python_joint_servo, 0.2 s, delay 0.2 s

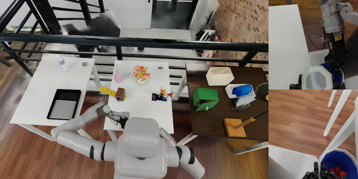R joints -11 30 -44 -118 -24 16 54, 145 60 -4, -7 77 -64, 97 20 13, 5. L joints -52 70 76 -116 -39 15 -56, 245 82 99, -22 -73 -65, -97 21 10, 54. Camera -130 26 1279, 52 3 -85, 5 -100 0
right.servo_j([-0.200, 0.527, -0.760, -2.063, -0.412, 0.272, 0.941])
right.gripper.move(0.005)
left.servo_j([-0.908, 1.223, 1.330, -2.026, -0.684, 0.254, -0.977])
left.gripper.move(0.054)

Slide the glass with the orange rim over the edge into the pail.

right.servo_j([-0.112, 0.540, -0.754, -2.108, -0.367, 0.279, 1.084])
right.gripper.move(0.000)
left.servo_j([-0.900, 1.057, 1.287, -1.721, -1.088, 0.325, -1.156])
left.gripper.move(0.039)
